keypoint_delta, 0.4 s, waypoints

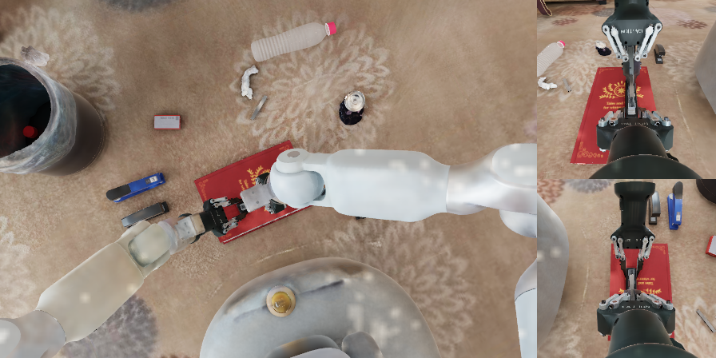R -11 1011 25, -23 97 -11, -40 1 92, 9. L -53 1054 7, 65 71 27, 39 0 -92, 31. Camera 1120, 1 100 7, 100 -1 0

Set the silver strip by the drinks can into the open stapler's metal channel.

R496505498497500509504500493 L500500500488500528512500471
